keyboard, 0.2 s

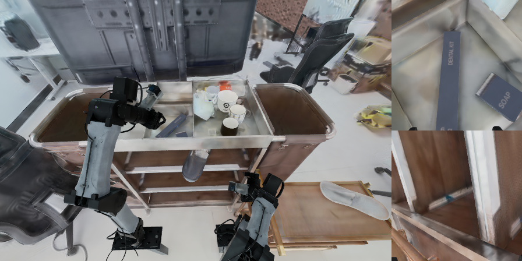R 233 777 327, -19 71 68, 16 -66 74, 93. L -161 441 460, 37 71 60, 84 2 -55, 57. Camera 958, -1 75 66, 100 2 0

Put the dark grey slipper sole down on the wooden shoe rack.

R> a21 f4 w5 i2 q6 l1 z2 L> a1 f4 w20 x1
